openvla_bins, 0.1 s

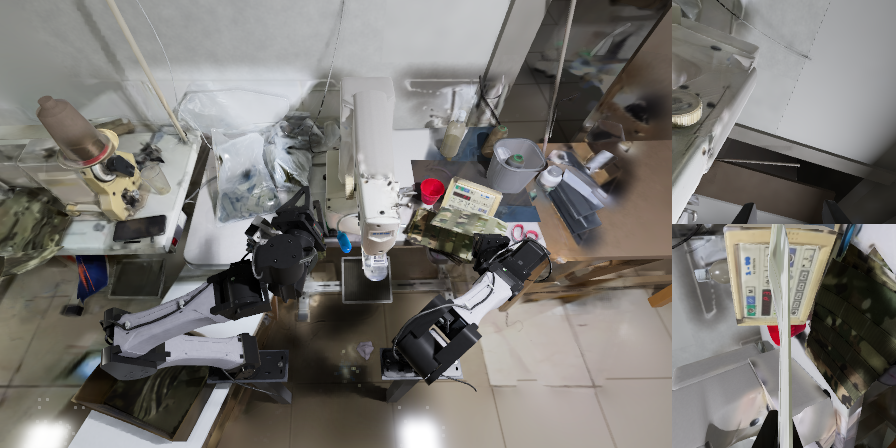R 382 35 937, -2 -50 87, -8 87 49, 3. L -51 -48 673, 17 -82 55, -36 -57 -74, 41. Camera 985, -3 -54 -84

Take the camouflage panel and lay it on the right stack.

125 129 134 129 129 126 0 130 129 128 128 126 127 114
